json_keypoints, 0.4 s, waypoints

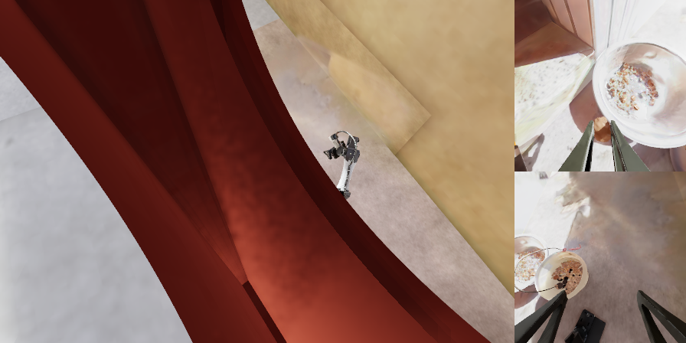R -7 -420 382, 32 -65 -69, -90 -43 -1, 93. L 451 -157 214, 62 -33 -71, -44 -90 2, 24. Camera 608 384 1904, -7 -43 -90, -99 17 0
{"right": {"points": [-45.4, -342.6, 465.1, 44.0, -395.7, 382.7, -58.1, -444.7, 381.3]}, "left": {"points": [375.8, -117.8, 299.7, 440.9, -176.5, 214.9, 460.4, -137.1, 214.0]}}

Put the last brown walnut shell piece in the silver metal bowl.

{"right": {"points": [-43.6, -342.2, 465.3, 44.4, -396.3, 382.0, -58.3, -444.0, 381.6]}, "left": {"points": [372.6, -197.5, 260.6, 430.4, -273.1, 184.8, 456.7, -241.0, 184.2]}}
